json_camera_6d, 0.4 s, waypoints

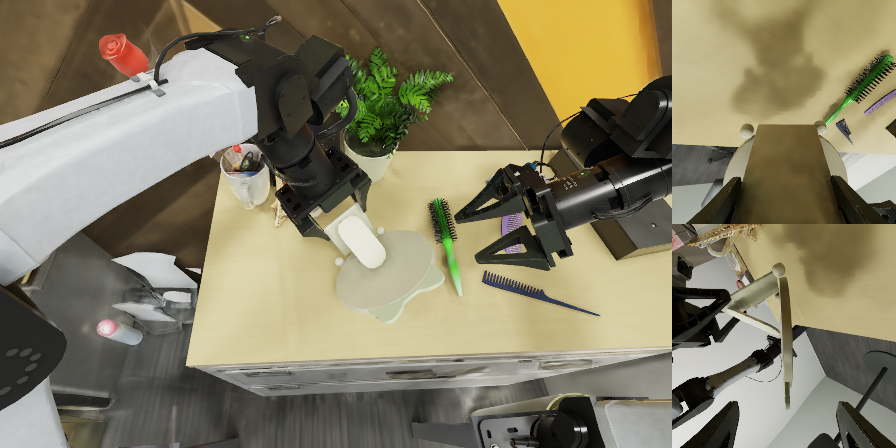R 176 17 411, -83 39 41, 55 73 41, 68. L 10 -7 468, 41 54 73, 77 -63 3, 64. Camera 556, 3 -52 -85
{"right": {"position": [0.176, 0.017, 0.411], "rotation": [0.139, -0.560, 0.817, 0.547, 0.731, 0.408], "gripper": 0.068}, "left": {"position": [0.010, -0.007, 0.468], "rotation": [-0.480, -0.554, 0.680, 0.773, -0.633, 0.031], "gripper": 0.064}}

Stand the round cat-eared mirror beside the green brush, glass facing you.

{"right": {"position": [0.172, 0.010, 0.411], "rotation": [0.126, -0.564, 0.816, 0.539, 0.730, 0.421], "gripper": 0.068}, "left": {"position": [0.022, -0.013, 0.460], "rotation": [-0.463, -0.536, 0.706, 0.757, -0.653, 0.001], "gripper": 0.022}}
